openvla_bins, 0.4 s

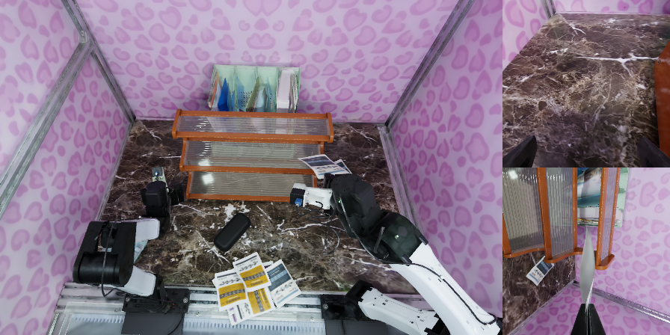R 197 26 713, -9 -48 87, -2 -87 -48, 1. L -322 71 1030, -22 -42 88, 97 -14 18, 90. Camera 973, -1 -53 -85

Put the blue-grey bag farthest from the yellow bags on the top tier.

79 95 118 124 131 128 0 128 128 128 128 128 128 255
